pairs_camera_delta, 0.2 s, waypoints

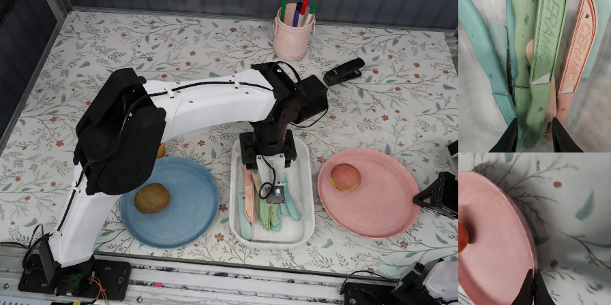R 389 97 719, -39 17 90, 87 40 30, 4. L 74 32 739, 1 52 85, -100 7 -3, 37. Camera 703, 0 -50 -87

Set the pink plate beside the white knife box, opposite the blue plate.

R: position x=-3 y=+4 z=+4 rotation rx=+1.1 ry=-0.8 rz=-0.6 grip=-4 | L: position x=+1 y=+3 z=+11 rotation rx=-0.6 ry=-0.4 rz=+0.8 grip=-1
